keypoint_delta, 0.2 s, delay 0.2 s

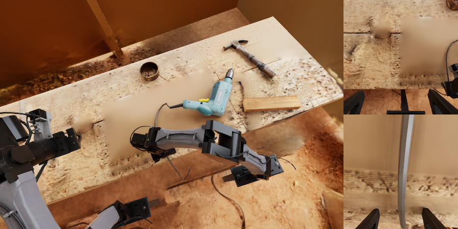R -119 841 156, 1 100 -1, 91 0 42, 59. L -410 536 145, -13 88 45, 95 -2 32, 92. Camera 855, -9 92 39, 99 10 0

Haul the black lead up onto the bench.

R500500500554500525446500475 L500500500
